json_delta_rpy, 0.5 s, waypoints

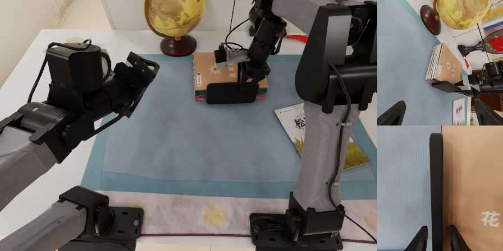R 390 -131 72, -20 24 -95, 98 7 -18, 30. L 292 129 186, 80 -36 -48, 22 -57 79, 91. Camera -43 0 545, 51 5 -86, 5 -100 -3

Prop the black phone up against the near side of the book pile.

{"right": {"position": {"x": -1.0, "y": -19.9, "z": 70.9}, "rotation": {"roll": 0.0, "pitch": -8.0, "yaw": -10.3}, "grip": 0.45}, "left": {"position": {"x": 0.0, "y": 0.1, "z": -0.3}, "grip": 1.00}}
